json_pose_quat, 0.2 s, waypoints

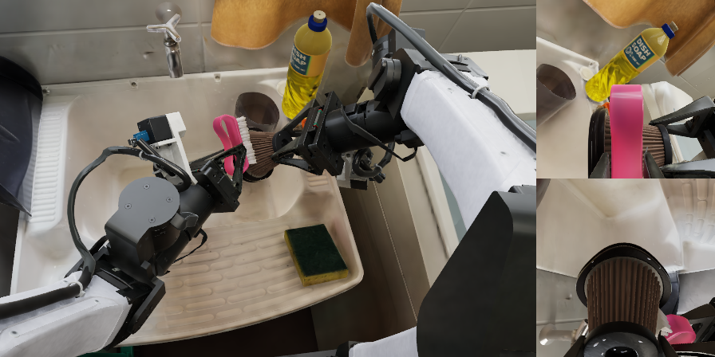R 330 -126 406, 25 66 -71, -91 40 5, 46. L 317 -48 408, 80 -59 -15, -30 -60 74, 22. Camera 36 -20 870, 45 -14 -88, -11 -99 10
{"right": {"position": [0.330, -0.126, 0.406], "rotation": [0.307, -0.496, 0.780, 0.228], "gripper": 0.046}, "left": {"position": [0.317, -0.048, 0.408], "rotation": [0.440, 0.753, 0.080, 0.482], "gripper": 0.022}}

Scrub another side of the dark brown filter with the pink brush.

{"right": {"position": [0.330, -0.127, 0.405], "rotation": [0.301, -0.497, 0.782, 0.226], "gripper": 0.001}, "left": {"position": [0.308, -0.038, 0.382], "rotation": [0.433, 0.774, 0.068, 0.458], "gripper": 0.000}}
